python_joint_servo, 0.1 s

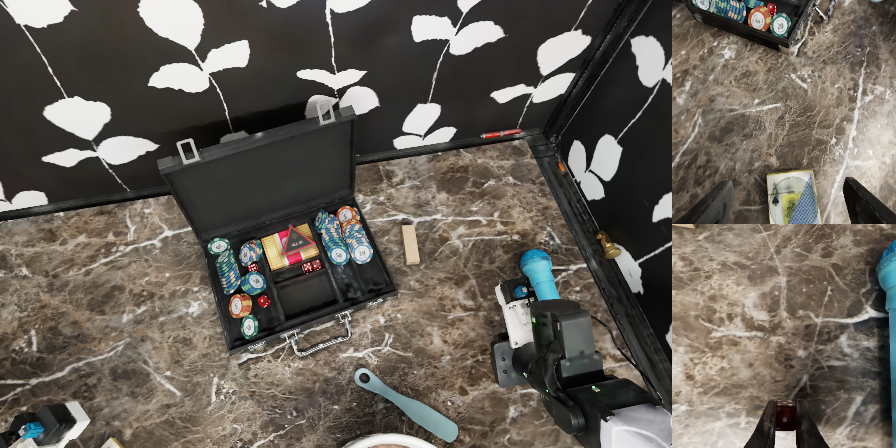R joints 0 88 38 -8 1 -1, 344 -308 34, 53 -2 -85, -1 -100 2, 15. L joints 20 84 54 -48 40 72, 297 298 117, 37 -55 -75, -83 -56 1, 80. Camera 211 -9 766, 47 -9 -88, -19 -98 0
right.servo_j([0.002, 1.533, 0.663, -0.136, 0.024, -0.012])
right.gripper.move(0.015)
left.servo_j([0.356, 1.473, 0.948, -0.845, 0.700, 1.255])
left.gripper.move(0.080)

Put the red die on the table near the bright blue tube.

right.servo_j([-0.013, 1.555, 0.646, -0.064, -0.006, -0.023])
right.gripper.move(0.000)
